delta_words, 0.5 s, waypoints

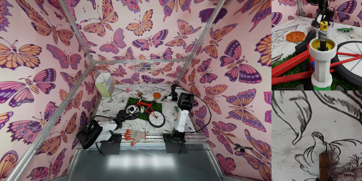R 491 867 539, 31 95 -7, 18 1 98, 7. L 6 730 334, 86 15 49, 49 1 -87, 37. Camera 883, -1 77 64, 100 2 0

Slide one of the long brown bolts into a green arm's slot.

R left 108 up 89 away 11 tipaway 21 cw 5 tipright 6 close 7 L open 1
